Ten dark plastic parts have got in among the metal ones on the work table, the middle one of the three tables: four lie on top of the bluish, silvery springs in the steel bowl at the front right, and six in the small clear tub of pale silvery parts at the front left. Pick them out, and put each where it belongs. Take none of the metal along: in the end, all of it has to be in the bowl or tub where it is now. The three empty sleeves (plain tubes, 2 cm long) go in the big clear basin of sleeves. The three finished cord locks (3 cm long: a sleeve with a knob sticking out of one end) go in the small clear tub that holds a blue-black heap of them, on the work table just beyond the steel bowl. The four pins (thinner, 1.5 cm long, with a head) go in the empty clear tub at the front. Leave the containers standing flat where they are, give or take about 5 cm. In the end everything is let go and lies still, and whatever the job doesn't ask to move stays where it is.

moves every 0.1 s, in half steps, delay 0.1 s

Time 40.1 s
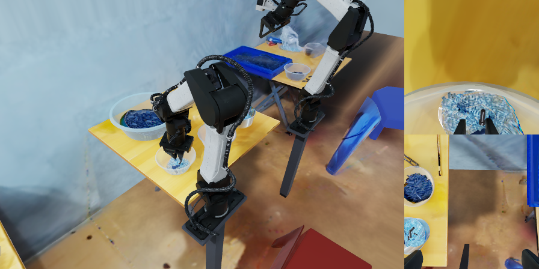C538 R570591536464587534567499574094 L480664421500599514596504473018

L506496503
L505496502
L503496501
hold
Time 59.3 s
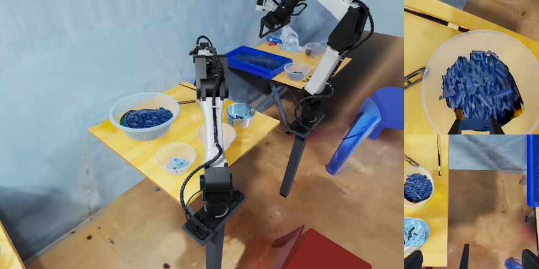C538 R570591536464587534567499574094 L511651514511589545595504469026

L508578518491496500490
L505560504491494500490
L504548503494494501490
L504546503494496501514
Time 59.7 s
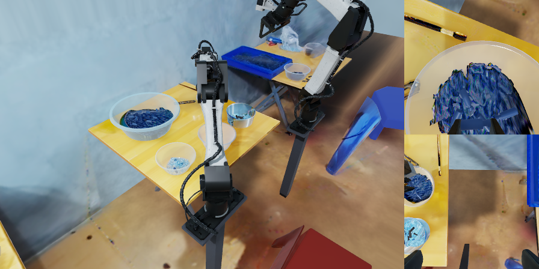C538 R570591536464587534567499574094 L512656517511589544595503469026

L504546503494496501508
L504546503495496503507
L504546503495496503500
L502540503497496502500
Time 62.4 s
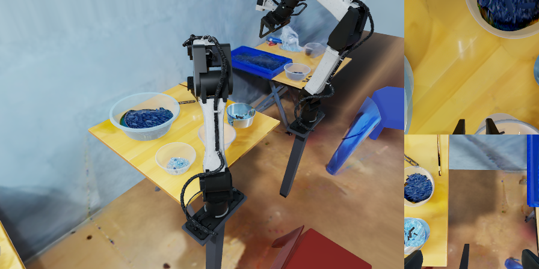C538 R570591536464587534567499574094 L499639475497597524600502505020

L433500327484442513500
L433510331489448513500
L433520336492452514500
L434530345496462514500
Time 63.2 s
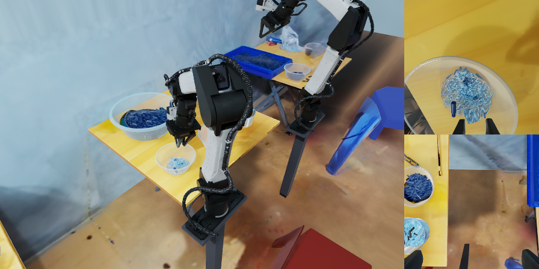C538 R570591536464587534567499574094 L481653421484599504587513548020

L469554453509510509500
L478536489511512508500
L484524504510510506500
L486504512510508506500
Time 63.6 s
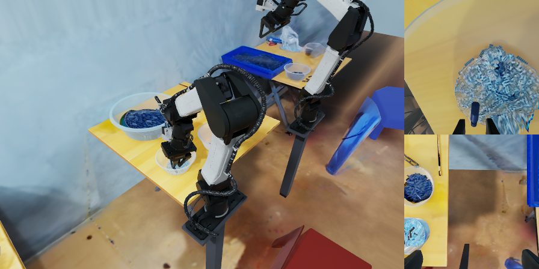C538 R570591536464587534567499574094 L477664410482598503587514548020

L491498509506506503500
L496496505
L497496499
L501496497
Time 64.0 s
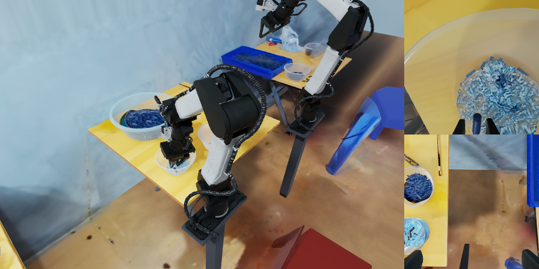C538 R570591536464587534567499574094 L476664412480598507587515546020

L500496496
L503498496
L503496496
L503496498
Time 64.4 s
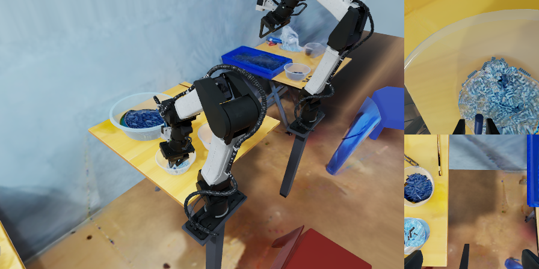C538 R570591536464587534567499574094 L475664412480598507588515546020

L503496498
L502496499
hold
hold
hold
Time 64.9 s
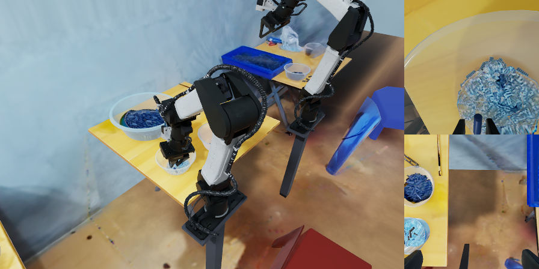C538 R570591536464587534567499574094 L476664412480598508588514545020

hold
hold
hold
hold
hold
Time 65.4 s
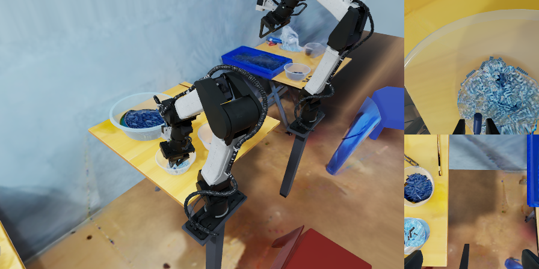C538 R570591536464587534567499574094 L476664412480598508588514545020

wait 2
L502502499
L504508495497500499500
L505514493494500497500
L508522489492500493500
L509526488489500492500
L510530485486500492500
L509526488489500492500
L508520489493500495500
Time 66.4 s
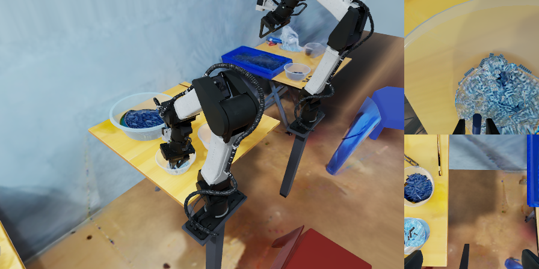C538 R570591536464587534567499574094 L476666411482598505588514545020

L505514493494500497500
L505514493494500497500
L505514493494500497500
L505514493494500497500
L505512493
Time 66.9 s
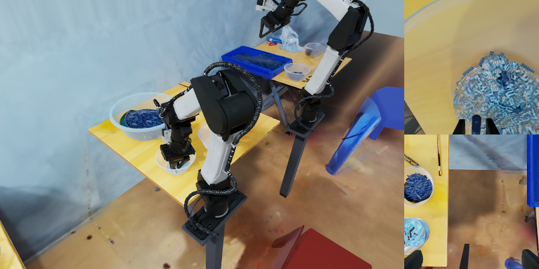C538 R570591536464587534567499574094 L477667410483599503588514545020

L504506495
L503504496
L503504496
L503504496
L503504496
L501504497
L501504497
L501504497
L503504496
L503502496
L503504496
L501502497500500500481
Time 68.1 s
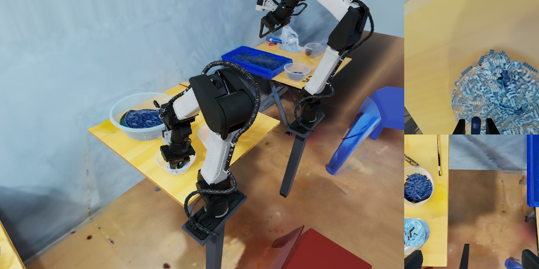C538 R570591536464587534567499574094 L477668410484599502588513545019

L501502497500500500481
L499502498500500500493
L499502498500500500493
L499500498500500500493
L497490504505500504493
L494480510510500506493
L494460510511500508493
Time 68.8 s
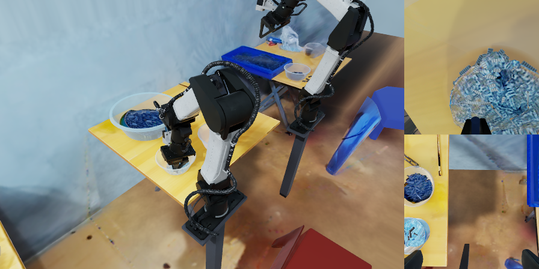C538 R570591536464587534567499574094 L477668410484599503589513545008

L492442511511500508493
L494426510510500506493
L491416509507500505493
L489422513506500503493
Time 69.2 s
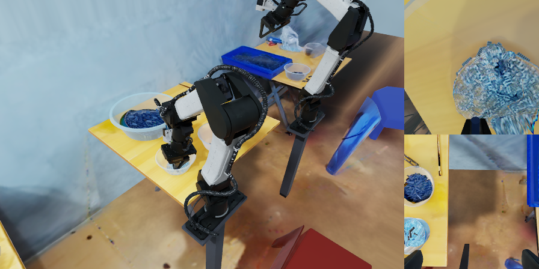C538 R570591536464587534567499574094 L478664409483599504588513545008

L491436512505500504493
L494454510
L494462510505500504493
L490462515507500505493
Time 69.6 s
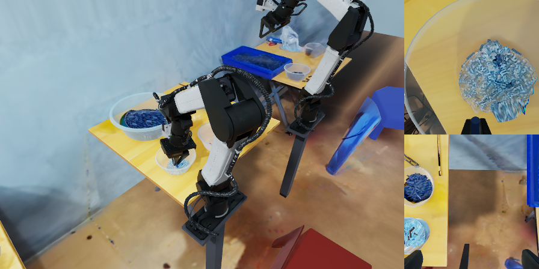C538 R570591536464587534567499574094 L478659409484599502589513545008

L486462517510500506493
L484462520511500508493
L485462522511500508493
L488468520510500506493
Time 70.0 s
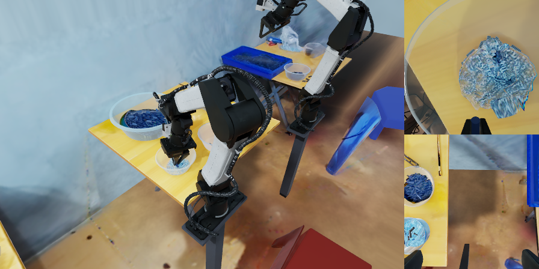C538 R570591536464587534567499574094 L478658409484599503589513545008

L492480511506500503493
L498494501
hold
hold
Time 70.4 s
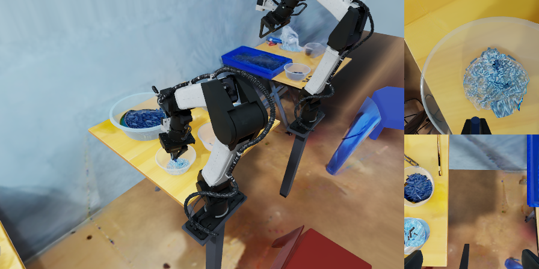C538 R570591536464587534567499574094 L477655411482598506588513545008

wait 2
L505490518
L510480534
L520466573502504499493
L534464602501506497493
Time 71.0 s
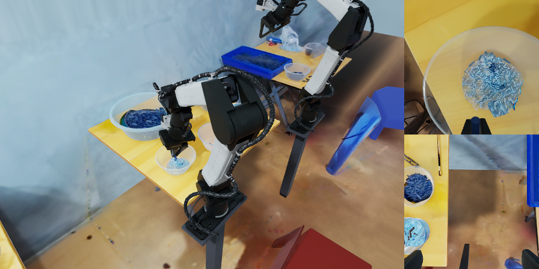C538 R570591536464587534567499574094 L477652414481598508589513544008

L544470629503514494493
L549476637505518493493
L551484645511526491493
L557492651515534489493
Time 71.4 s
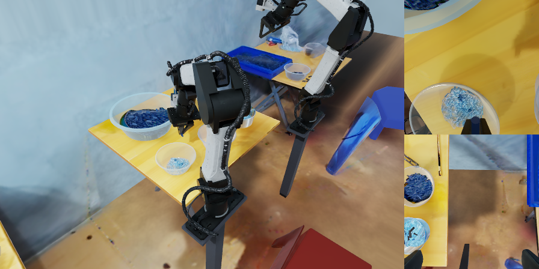C538 R570591536464587534567499574094 L483644436483597515593511534008

L561502658519542489493
L562506669525550491493
L562512681531554494493
L562514685536556494493
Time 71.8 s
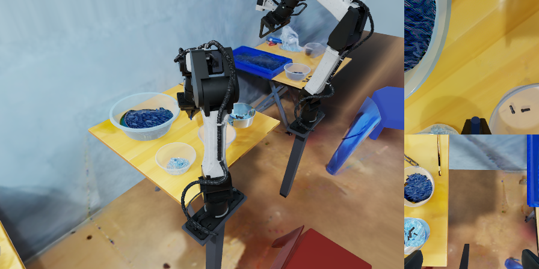C538 R570591536464587534567499574094 L491643459491597524599505516008

L562520690536552498493
L564524693536550498493
L566532692532542500493
L567538689528534501493
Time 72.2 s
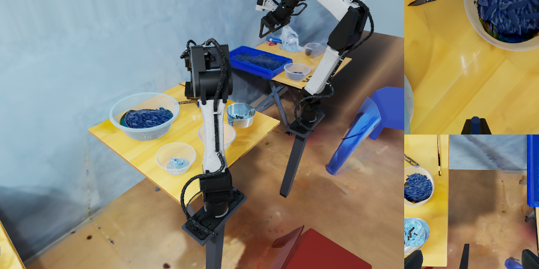C538 R570591536464587534567499574094 L499645485500592539600503493008

L564552675519522501493
L562562660513514499493
L550574619506510499493
L539584579
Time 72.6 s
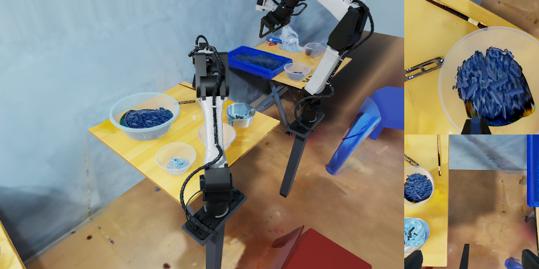C538 R570591536464587534567499574094 L507649514504587549598506483008

L525582536494502497493
L517574518494500497493
L516558507
L516544507
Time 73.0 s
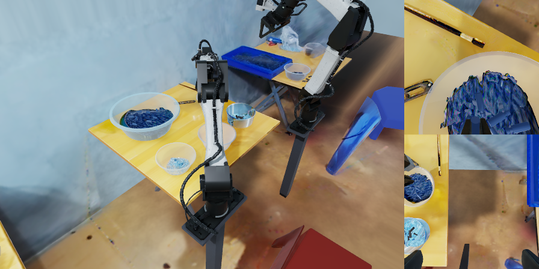C538 R570591536464587534567499574094 L509656520504587549598505481008

L516542507497500499514
L516542507497500499508
L516542507497500499506
L516542507
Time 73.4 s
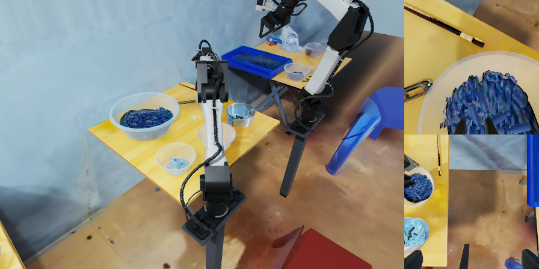C538 R570591536464587534567499574094 L509657520504587548598505482017

L514536508
L508520510
L501502511
L498496508
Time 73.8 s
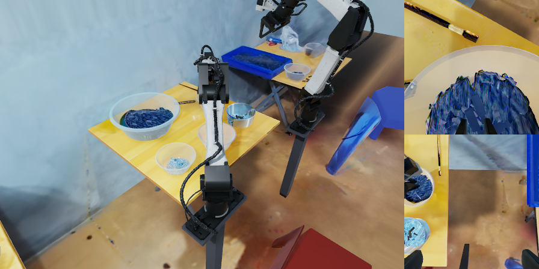C538 R570591536464587534567499574094 L511662520505589546598504481016

L497496506
L497498504
hold
hold
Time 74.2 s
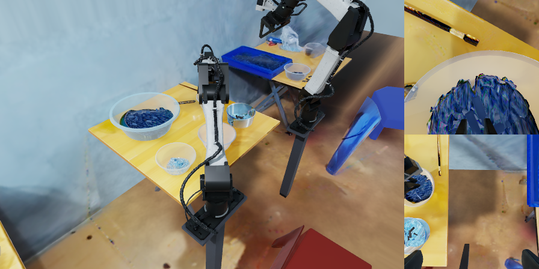C538 R570591536464587534567499574094 L512662521505588547598505481016

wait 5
R490510483 L498480497
R481518467 L497460495
R464542431498494497488 L484422472497496499500
R454556409501490493488 L472394447494494497500
R446574395498484488474 L453378403487482493500
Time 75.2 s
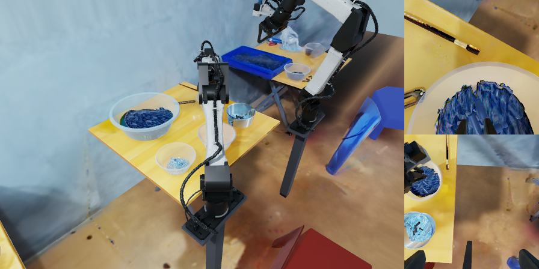C538 R566596527464589529562500578086 L511658522505587549598505481016

R444586396497482483480 L435348376489470492500
R443600401496480481472 L418352349488454491500
R442608404496476481482 L413378336485446490500
R443614410496476484483 L413420324478436489500
